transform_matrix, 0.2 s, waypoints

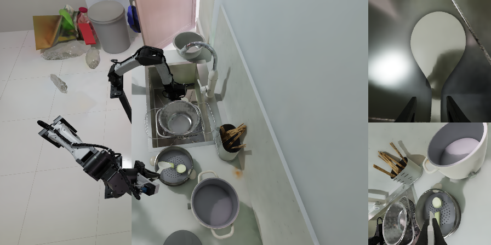R 247 -406 481, 82 4 -56, -34 -76 -56, 4. L 383 248 33, 15 11 -98, 50 -87 -2, 39. Camera 324 -612 1245, 7 49 -87, 99 -14 0
right matrix: 0.452 -0.341 0.824 0.247 -0.652 -0.757 0.044 -0.406 0.609 -0.557 -0.564 0.481; gripper: 0.004
left matrix: 0.854 0.498 0.153 0.383 0.485 -0.867 0.112 0.248 0.189 -0.021 -0.982 0.033; gripper: 0.039

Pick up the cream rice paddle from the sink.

right matrix: 0.443 -0.353 0.824 0.247 -0.657 -0.753 0.031 -0.406 0.610 -0.555 -0.566 0.481; gripper: 0.000
left matrix: 0.854 0.496 0.159 0.387 0.484 -0.868 0.107 0.243 0.191 -0.014 -0.981 0.027; gripper: 0.040
